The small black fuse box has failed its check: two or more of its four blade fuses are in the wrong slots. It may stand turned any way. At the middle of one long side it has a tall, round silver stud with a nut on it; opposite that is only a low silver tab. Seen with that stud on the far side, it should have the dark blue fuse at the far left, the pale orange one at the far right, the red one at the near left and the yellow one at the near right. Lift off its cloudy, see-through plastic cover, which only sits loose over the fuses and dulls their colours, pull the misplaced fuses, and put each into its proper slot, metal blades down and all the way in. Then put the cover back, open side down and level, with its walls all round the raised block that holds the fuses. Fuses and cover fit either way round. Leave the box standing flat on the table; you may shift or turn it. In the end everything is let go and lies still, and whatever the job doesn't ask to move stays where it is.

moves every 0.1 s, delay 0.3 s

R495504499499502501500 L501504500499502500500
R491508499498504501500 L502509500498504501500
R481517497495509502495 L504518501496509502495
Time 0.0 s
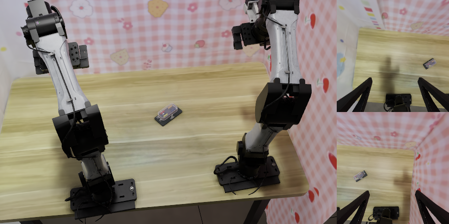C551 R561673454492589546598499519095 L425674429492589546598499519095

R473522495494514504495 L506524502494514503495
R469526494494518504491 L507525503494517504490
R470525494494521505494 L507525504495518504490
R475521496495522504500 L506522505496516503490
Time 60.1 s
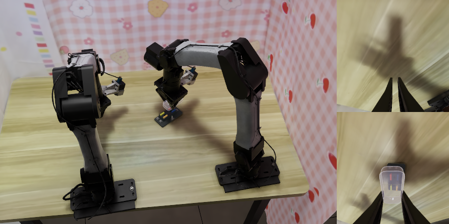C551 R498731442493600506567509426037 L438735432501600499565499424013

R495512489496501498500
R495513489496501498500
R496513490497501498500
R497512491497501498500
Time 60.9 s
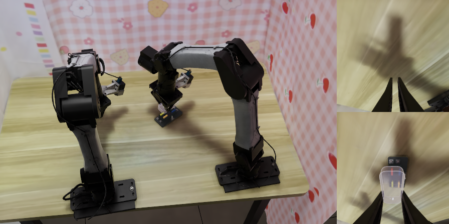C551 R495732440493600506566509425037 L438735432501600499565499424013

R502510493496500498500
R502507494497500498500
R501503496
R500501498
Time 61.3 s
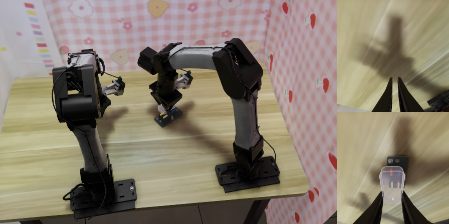C551 R495734439494600504566507425037 L438735432501600499565499424013

hold
hold
hold
hold
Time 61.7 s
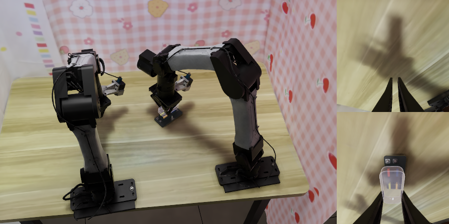C551 R495735438495600502566505425037 L438735432501600499565499424013

R500502500
R498504500499499499500
R498506500
R497507500499499499500
R497506501499499499500
R496506502
R496503503
R496500503
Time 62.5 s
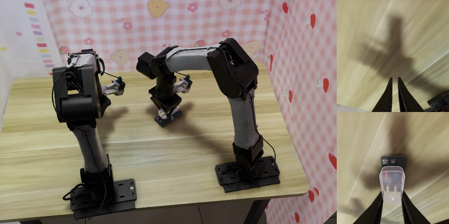C551 R495738438497600500566502425037 L438735432501600499565499424013

R496500503
R496500503
R496500503
R496500503
R496500503
R496500503
R496500503
R496500503
R496500503
R497500502
R498500502
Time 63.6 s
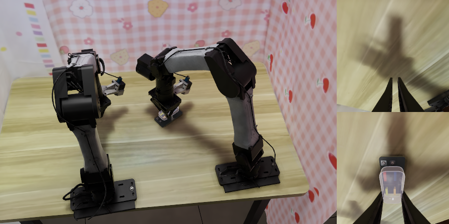C551 R495739438498600499566500425037 L438735432501600499565499424013

R498500502
R498500502
R498500501
R502498498
R503498498
R503498498
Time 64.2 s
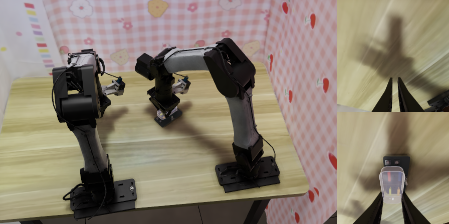C551 R494740439497600501566503425037 L438735432501600499565499424013

R503498498
R503498498
R503498498
R503498498
R503498498
R503498498
R502498498
R502498498
R502498499
R500498501
R498498501
R498498502
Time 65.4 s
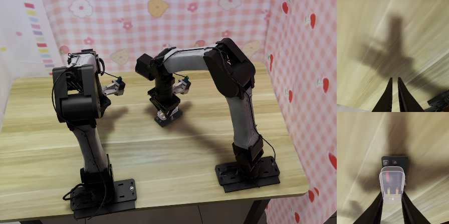C551 R495740438498600499566501425037 L438735432501600499565499424013

R497498502
R497497503
R497497503
R497497503
R497498503
R497498502
R498498502
R498499501
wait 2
